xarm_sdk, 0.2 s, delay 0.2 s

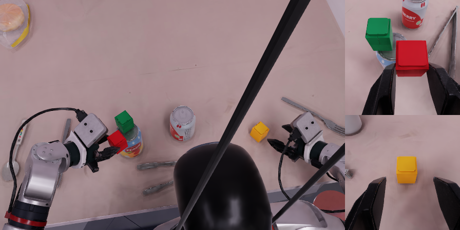R 246 -248 73, 74 43 -51, 50 -87 -1, 53. L 272 156 141, 36 -70 -62, -88 -47 2, 32. Camera -105 94 906, 48 -10 -87, -20 -98 0
right.set_servo_cartesian([246.0, -248.2, 73.4, -178.6, -59.1, 28.6])
right.set_gripper_position(536)
left.set_servo_cartesian([271.7, 155.7, 141.3, 178.2, -51.8, -60.4])
left.set_gripper_position(326)

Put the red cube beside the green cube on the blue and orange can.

right.set_servo_cartesian([252.3, -244.0, 66.2, -178.3, -59.2, 28.3])
right.set_gripper_position(547)
left.set_servo_cartesian([278.7, 149.6, 138.8, 178.4, -51.7, -60.4])
left.set_gripper_position(180)
